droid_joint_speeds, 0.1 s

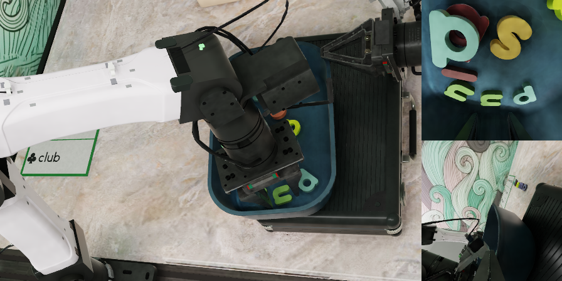R joints 15 115 42 65 -75 68, 320 -48 132, -1 100 -4, 24 -3 -97, 0. L joints -59 102 76 -64 14 -86, 129 8 96, -21 -12 -97, 45 -89 1, 33. Camera -121 -205 779, 40 40 -83, 17 -92 -36

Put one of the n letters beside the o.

[0.00, 0.00, 0.00, 0.00, 0.00, 0.00, 1.00, 0.00, 0.00, 0.00, 0.00, 0.00, 0.00, 0.65]
